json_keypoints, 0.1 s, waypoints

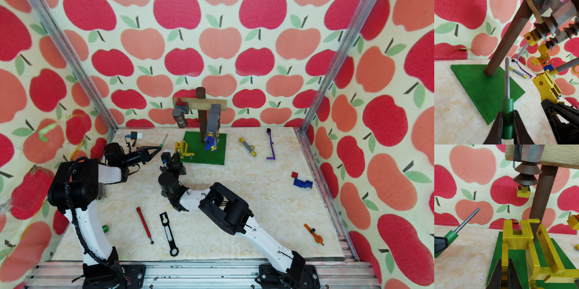R 439 131 136, 100 -4 5, -4 -99 11, 6. L 480 228 129, 53 -85 -6, -71 -47 53, 13. Camera -59 -56 798, 65 0 -76, 0 -100 0
{"right": {"points": [319.0, 135.4, 129.2, 439.3, 143.8, 134.2, 438.2, 118.0, 137.2]}, "left": {"points": [417.1, 329.8, 135.3, 468.6, 220.1, 137.5, 492.2, 236.0, 119.8]}}

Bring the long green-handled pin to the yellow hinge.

{"right": {"points": [331.4, 135.3, 147.9, 451.2, 137.1, 159.7, 449.8, 117.1, 159.9]}, "left": {"points": [414.5, 328.7, 137.1, 469.4, 221.5, 135.9, 483.6, 230.8, 125.4]}}
